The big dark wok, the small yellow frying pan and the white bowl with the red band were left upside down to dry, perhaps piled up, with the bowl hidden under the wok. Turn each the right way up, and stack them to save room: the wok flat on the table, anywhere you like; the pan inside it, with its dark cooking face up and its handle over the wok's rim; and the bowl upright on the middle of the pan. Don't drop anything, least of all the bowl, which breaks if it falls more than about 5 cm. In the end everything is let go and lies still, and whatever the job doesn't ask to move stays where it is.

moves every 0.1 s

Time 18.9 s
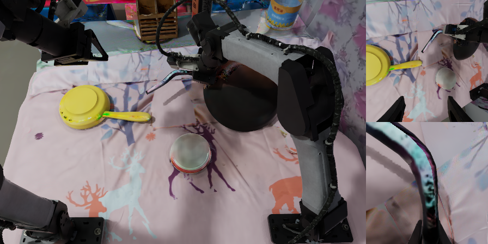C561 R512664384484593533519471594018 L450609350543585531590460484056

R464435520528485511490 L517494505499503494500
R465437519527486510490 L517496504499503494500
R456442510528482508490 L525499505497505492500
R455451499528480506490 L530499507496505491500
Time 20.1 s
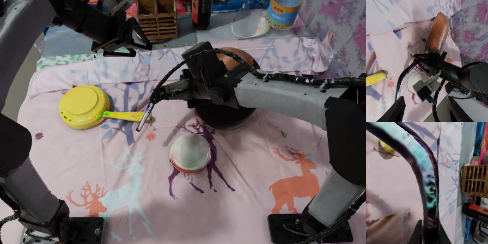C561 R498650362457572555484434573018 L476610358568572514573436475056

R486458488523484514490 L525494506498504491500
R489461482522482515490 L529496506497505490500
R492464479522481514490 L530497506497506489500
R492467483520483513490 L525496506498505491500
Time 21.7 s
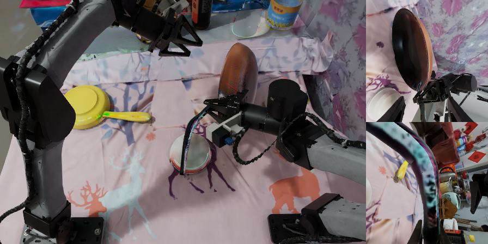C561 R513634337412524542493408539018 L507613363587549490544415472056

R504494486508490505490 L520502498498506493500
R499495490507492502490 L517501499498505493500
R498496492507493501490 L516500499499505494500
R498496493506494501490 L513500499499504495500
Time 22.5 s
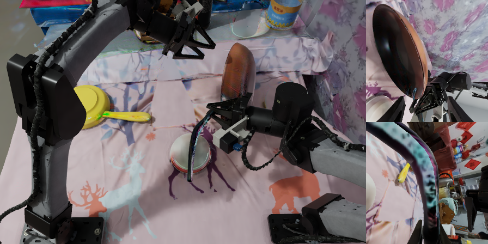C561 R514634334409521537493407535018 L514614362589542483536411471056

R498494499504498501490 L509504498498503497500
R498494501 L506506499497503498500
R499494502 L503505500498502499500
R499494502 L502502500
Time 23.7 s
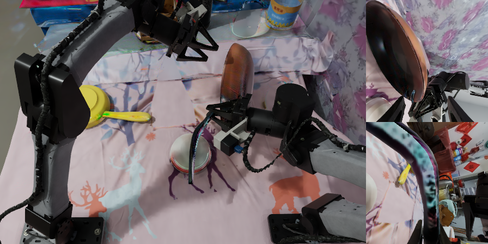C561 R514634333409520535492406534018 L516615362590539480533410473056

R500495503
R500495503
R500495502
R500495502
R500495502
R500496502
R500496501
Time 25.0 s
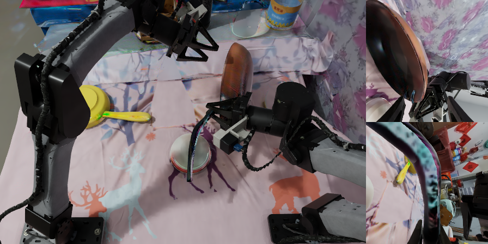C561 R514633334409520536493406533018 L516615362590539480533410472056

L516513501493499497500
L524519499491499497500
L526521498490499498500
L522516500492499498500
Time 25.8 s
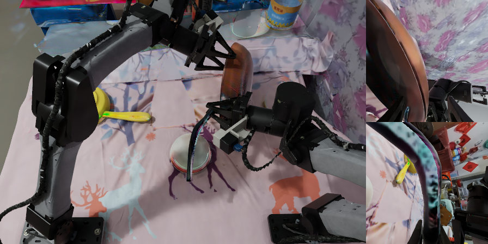C561 R514633334409519536493406533018 L528621360591533476529407479056

L508510501498498501500
L507512502497498501500
L507514503497497502500
L508514502498497502500
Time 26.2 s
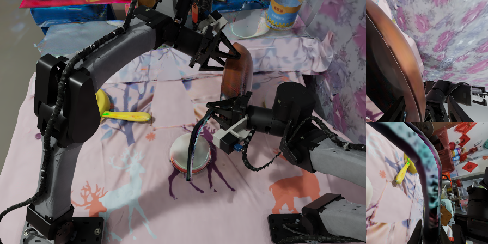C561 R514632334409519536493406532018 L530621359592532476528406479056

L509515501498498502500
L506514502498497503500
L503513504498497503500
L501512506499497503500
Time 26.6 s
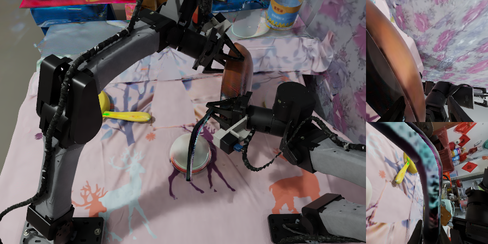C561 R514632334409519536493406532018 L532621358591532475528406480056

L500512506499497503500
L500511506499497502500
R500502499 L500509505499497502500
L499508504499498502500
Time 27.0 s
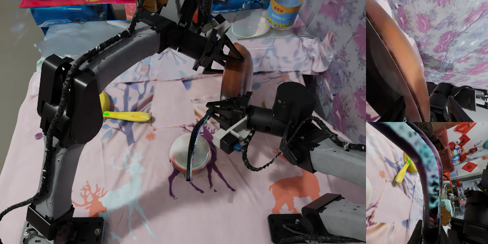C561 R514632334409519536493406532018 L533623359591533476529406481056

L499506503
L499504502
L500503501
L500501500
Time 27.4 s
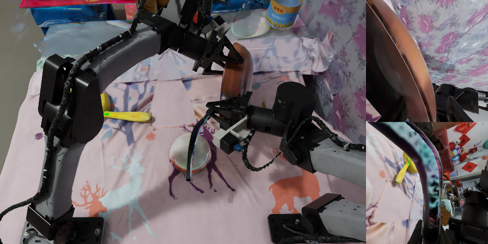C561 R514632334409519536493406532018 L533624359591534477530406481056

hold
hold
hold
L500499499500500500460
L499499499500500500460
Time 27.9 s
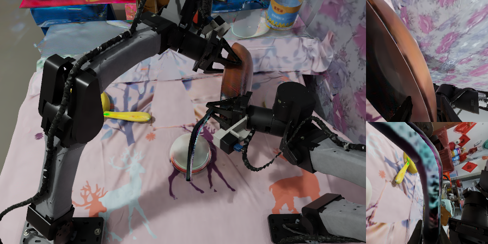C561 R514632334409519536493406532018 L533625359591534477530406481028

L499499499500500500463
L499499499500500500483
L499501499499499501495
L499503500
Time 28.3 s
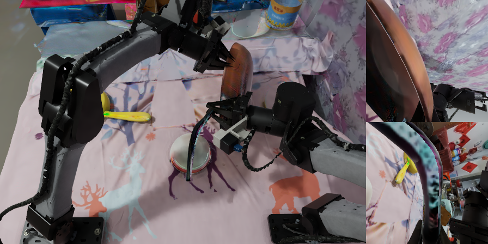C561 R514632334409519536493405532018 L533624359591533476530406484005

L499503500503500500500
L499503500503500500500
L499502500503500500497
L499502500503500500497
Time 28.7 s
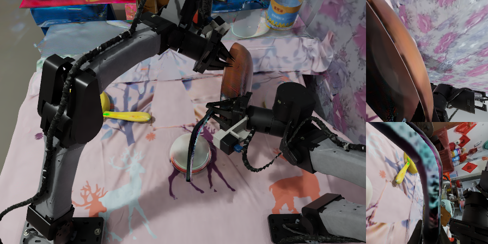C561 R514633334409519536492405531018 L533624359592533476529406484004

L499502500
L499502500
L500502500
L500502500
L500502501
L499502501
L499502501
L500502500
hold
R500500500499500501538 L500502500
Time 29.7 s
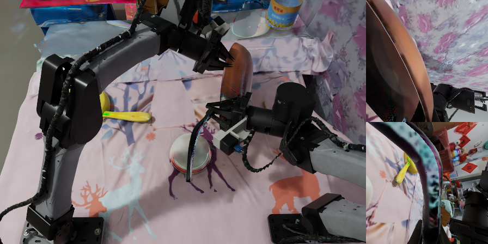C561 R514632334409519536493405531022 L533624359592533476529406484004

R500500501499500501538 L499502501
R501502500498501500529 L500502501
R501516499492500497500 L501502504
R501516499492500497500 L501502504
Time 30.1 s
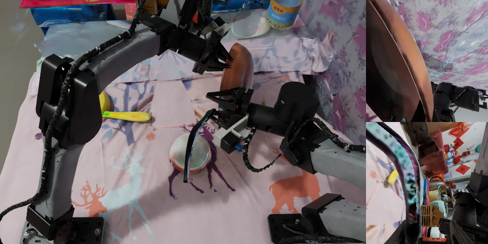C561 R513628334408513537496404526055 L532624358591532475529406483004

R501516499492500497500 L501502504
R501516499493500497500 L501502504
R501515499494500496500 L501502504
R501515499494500496500 L501502505
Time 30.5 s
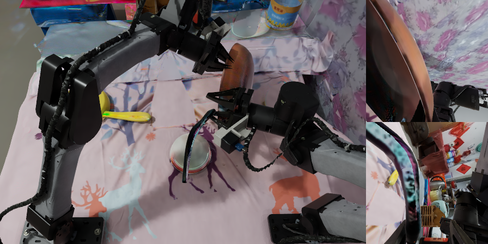C561 R513629334408514536496404528055 L532624357591532475528406482004

R511512495494500497500 L502502505
R522509491495501497500 L502502505
R533503486495502498500 L502502506
R539502480495502498500 L502502506
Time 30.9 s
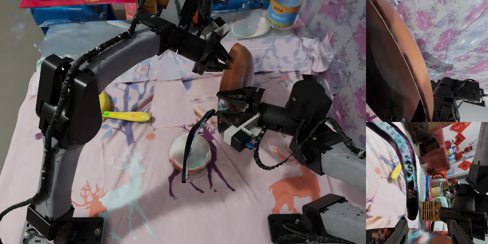C561 R521627334409515540497405530055 L532624357591532475528406482004

R527506480494499498500 L502502506
R523510480488499499500 L500491506
R523513481481501499500 L498480505
R527507483477505501500 L495467505502498502498
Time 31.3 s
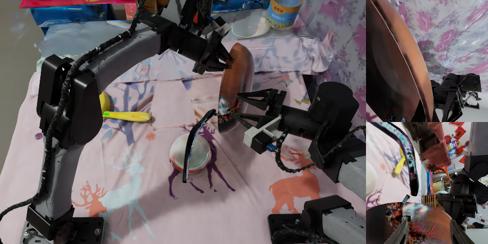C561 R531625331412518543499407537055 L533623358591535476531407481004

R526499485476507503500 L491455505504499501498
R522497487473508504500 L487450501508501500498
R521501489470510505500 L485446495510503499498
R520504491469511505500 L486446486513507499498
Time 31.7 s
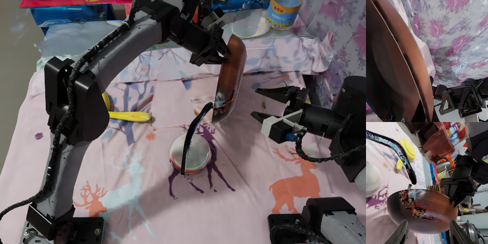C561 R540620331417524550507416553055 L530623363586550485544415472004

R520506492469511506500 L488446480516509498498
R519508493469511506500 L490447474518512497498
R519508494470511506500 L492447470519514497498
R518510495470511507500 L494446470520515497498
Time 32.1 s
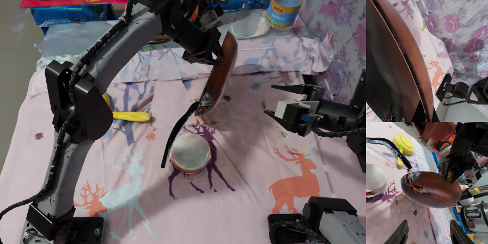C561 R548618332423534554520431570055 L525626362575565490555430455004

R518511496470512507500 L496447469520515497498
R517511496471512507500 L499451471520516497498
R517511496472512506500 L500454471520515498498
R519511497472513506500 L500453473520515498498
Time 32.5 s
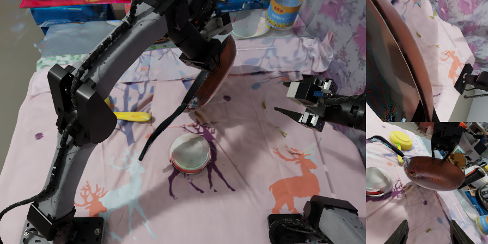C561 R554619334428543555533452581055 L522629358562578493558448437004

R520512497471513505500 L501453476521515498498
R520512497471513505500 L501453478521515498498
R519512497471513505500 L500453480521515499498
R518512495473513505500 L500454482521514499498
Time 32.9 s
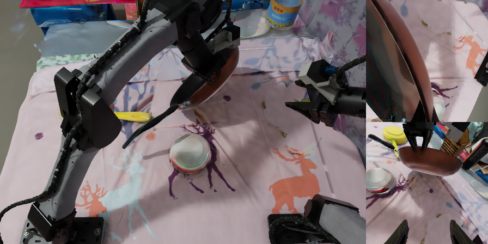C561 R562620337434554552547475585055 L521634354547588497554468422004

R518511495473513505500 L501455484521514500498
R515511494476511504500 L501456486522514500498
R513510493478509504500 L501457488522514500498
R506509491484506503500 L502459491522515501498
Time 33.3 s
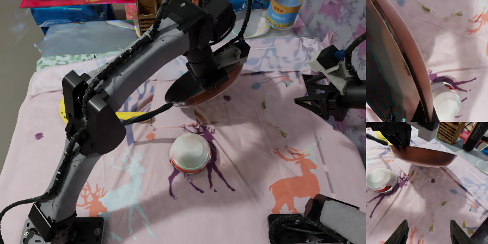C561 R568621339438562549557493582055 L520640351532595502544487411004

R501508490489503502500 L503457495523515500498
R497506490493501501500 L505456500525515499498
R497505492495500501500 L506461504525515499498
R497504493496500501500 L508464507525516499498
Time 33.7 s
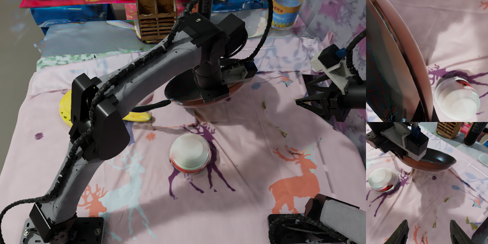C561 R568622338439564547559497580055 L520647349519598508526503404004

R497504493496499501500 L511462510526516498498
R497503494497499500500 L515464516527517496498
R498502495 L518467519528517495498
R499501497 L521470522529517494498
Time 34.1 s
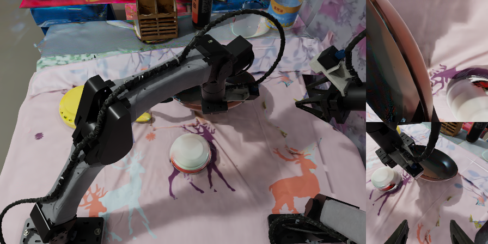C561 R568623337439565545560500580055 L520657349509598517504516401004

L523470525530517493498
L528473528529518492498
L531478530528519492498
L532483531526518492498
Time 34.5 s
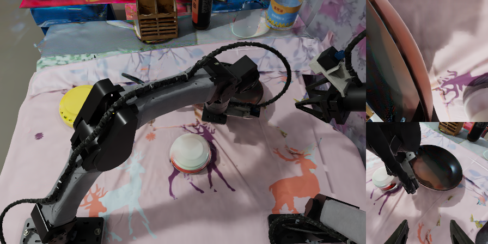C561 R568623337439565545559500581055 L523665351507594533480533408004

L532488532524517492498
L528489526519513492498
L526491520516510493498
L522486516512506492498
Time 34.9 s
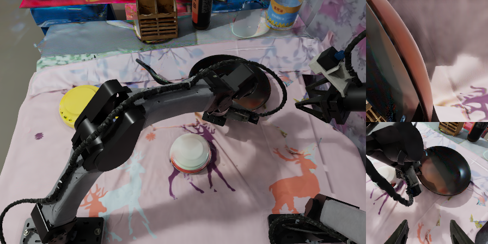C561 R568623337439565545559500581055 L526670357512589545468546417004

L519489512508503492498
L516491508505502492498
L515491506504501492498
L514494505503500492498
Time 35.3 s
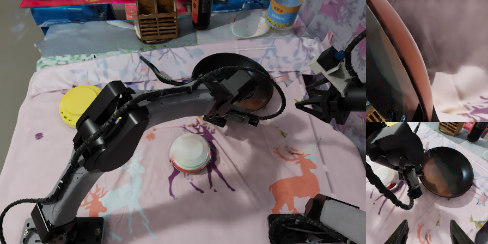C561 R568623336439565545559500581055 L527671359513586549466550420004

L514495503502500492498
L513497503501500493498
L512498502500500493498
L511500502499500493498
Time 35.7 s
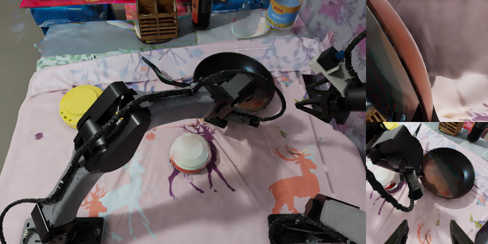C561 R568623336439565545559500581055 L528672359515585550466552422004

L509502502499500494498
L508503502499500494498
L507502501498500495498
L506502501498500495498
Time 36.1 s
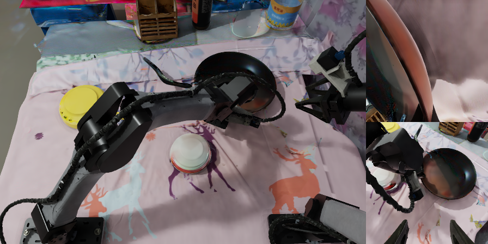C561 R568623336439565545559500581055 L529673359516584552467554423004

L505501500497500496498
L505501500497500496498
L505501499496500496498
L505501499496500496498
L505500499497499496498
L505501499497499496498
L505500499497499496498
L504500500497499497498
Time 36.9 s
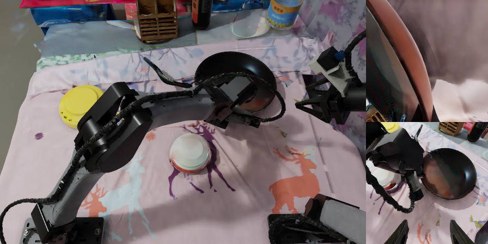C561 R568623336439565545559500581055 L529673360516584552467554423004

L504500499497500497498
L503500499497500497498
L501500498
L501501498
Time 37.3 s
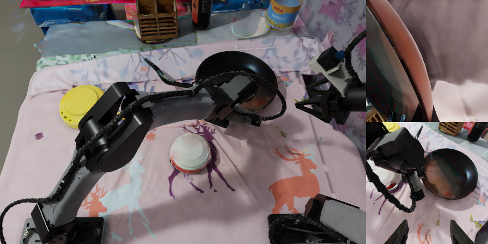C561 R568623336439565545559500581055 L530673360518584552468555422004

L501501498
L500501498
L500501498
L500501497
L500501497
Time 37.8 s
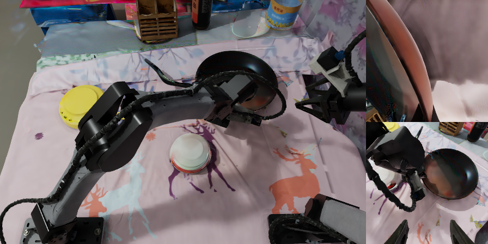C561 R568623336439565545559500581055 L530673360518584551469555422004

L499501497
L499501497499500500540
L499502497499500501540
L498501498500500502540
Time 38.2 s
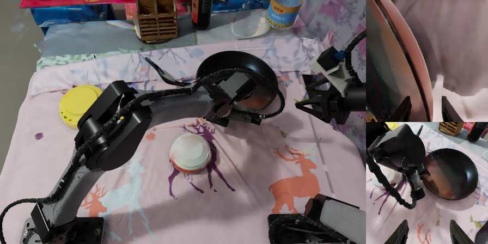C561 R568623336439565545559500581055 L531674360521585549469553421044

L498500498502499503514
L497498498502499503507
L498498499503499503500
L497498500502499502500
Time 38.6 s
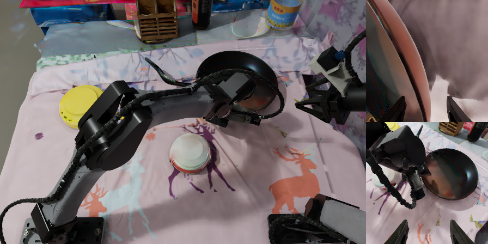C561 R568623336439565545559500581055 L530674360520585549469553421054

L498497500
L499498500
L499498500
L498489494
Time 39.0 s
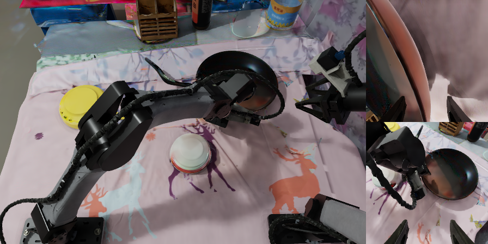C561 R568623336439565545559500581055 L530674360518585550469553421054

L496481489
L488470484499500500500
L483457482499499499500
L473453487497497498500
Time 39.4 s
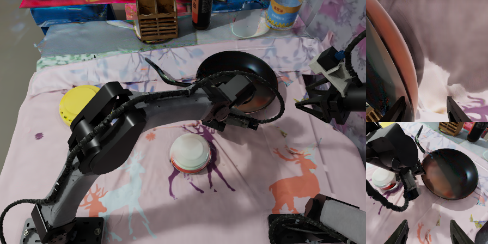C561 R568623336439565545559500581055 L526670355516587548467550420054

L465459492495496499500
L467474494494496500500
L461487499491496502500
L456493500489495502500
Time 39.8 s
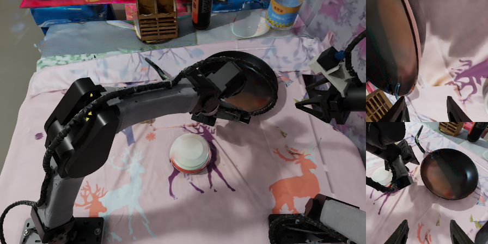C561 R568623336439565545559500581055 L516663353512589544470546416054

L453493500487495502500
L452489499487495501500
L454487499488496500500
L454489496488497500500
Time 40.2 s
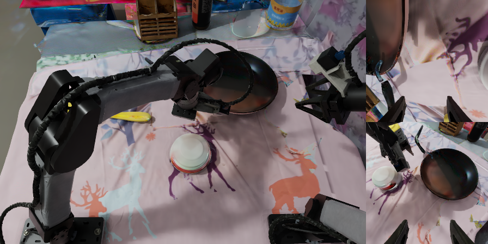C561 R568623336439565545559500581055 L501662355506594534477535409054

L454491495487498501500
L454492495487498501500
L454492495487498501500
L453492493487498500500
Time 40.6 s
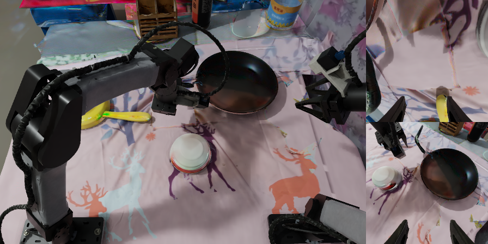C561 R568623336439565545559500581055 L486662355501597524483523404054

L453491492487499500500
L453491492487499500500
L456491491488499500500
L461492490489499499500
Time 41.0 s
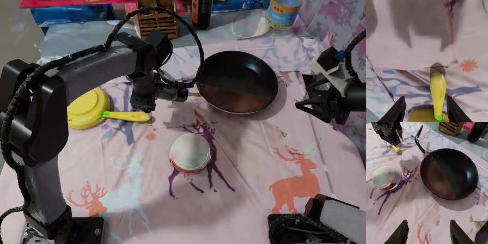C561 R568623336439565545559500581055 L471662356498599514489513401054

L468492489490500499500
L474492489491501498500
L483492490493502498500
L486492491495502498500
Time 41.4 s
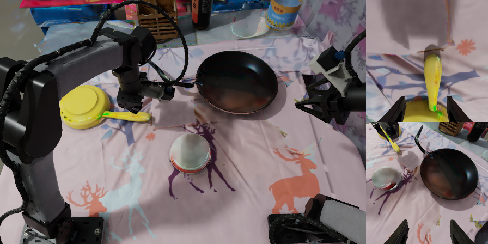C561 R568623336439565545559500581055 L463662355497600507492506401054

L488492492495502497500
L488491493496501497500
L488491493496501497500
L489491493496501497500
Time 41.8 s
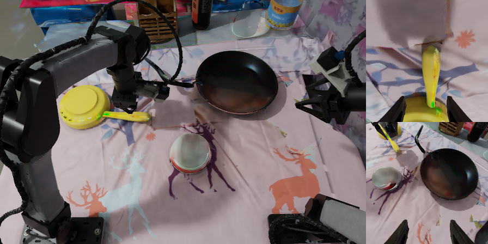C561 R568623336439565545559500581055 L459662355496600504493504400054

L490491493496501497500
L490491493496501497500
L492491493497501497500
L496491494498502497500
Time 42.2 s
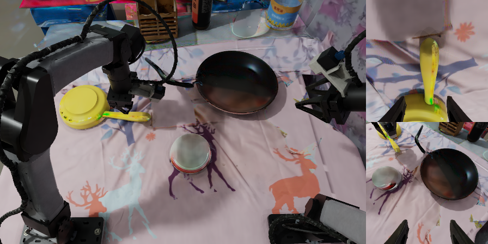C561 R568623336439565545559500581055 L457662355496600502494501400054

L499491494498502497500
L500491494498502497500
L499491494498502497500
L500491495499502497500
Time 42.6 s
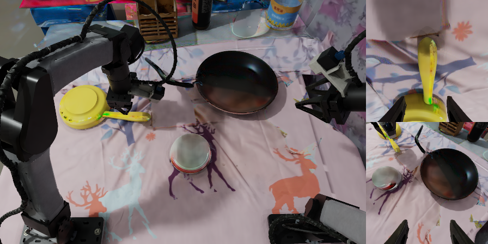C561 R568623336439565545559500581055 L456662354496600500493500400054

L500491496499502497500
L500493497
L500497498
hold
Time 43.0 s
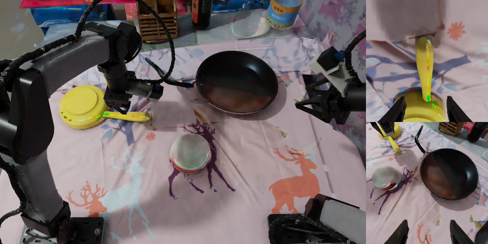C561 R568623336439565545559500581055 L456659353499600500492500400054

hold
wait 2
L501510502
L502519503
L503529503501499501500
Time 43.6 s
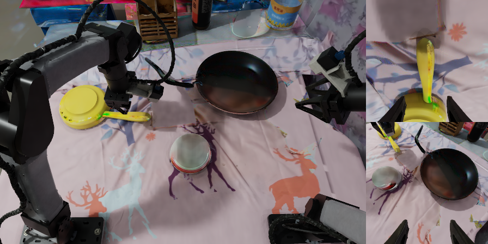C561 R568623336439565545559500581055 L457661353499600501491501400054

L503536502
L503534502
L503533503
L502530503
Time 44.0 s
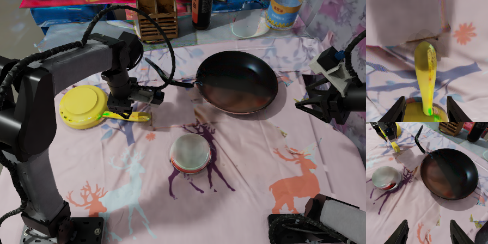C561 R568623336439565545559500581055 L457667353499600501491501400054

L501528502
L501526501
L501522500
L501522499
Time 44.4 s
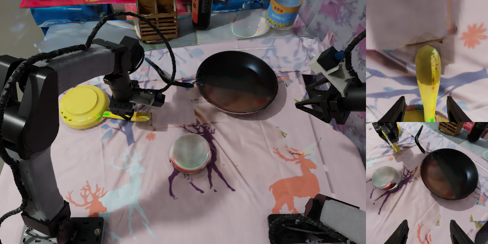C561 R568623336439565545559500581055 L457671354500600502491502400054

L500522498
L500524497498499502500
L499523497498499502500
L500520497498499502500
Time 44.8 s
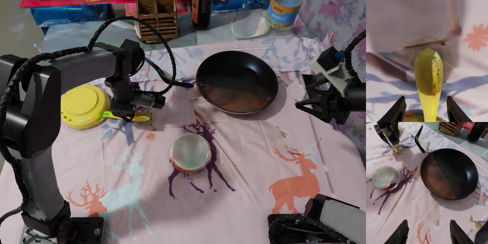C561 R568623336439565545559500581055 L457674354500600502491502400054

L500517497498499502500
L500515497498499502500
L500515496497499502500
L500515496497499503500
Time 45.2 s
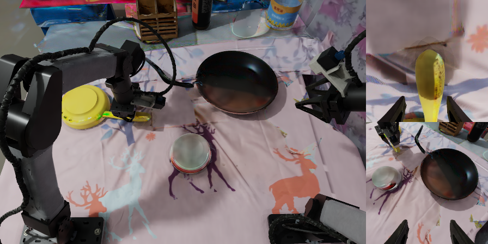C561 R568623336439565545559500581055 L457675355500600502492502400054

L499513496498499502500
L499507498
hold
L501499502
